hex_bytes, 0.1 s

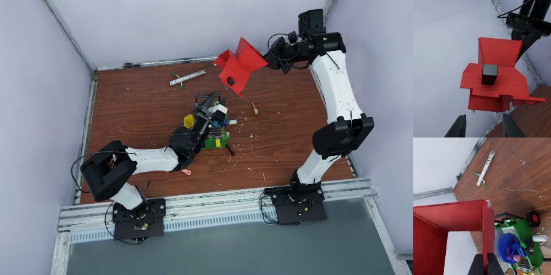R 181 606 612, -63 65 42, 55 76 -35, 3. L 24 628 472, 46 -32 83, 82 51 -26, 33. Camera 936, -2 89 46, 100 2 0

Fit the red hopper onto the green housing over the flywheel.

806800802800800800FFF7FE8088277F380980E9DD
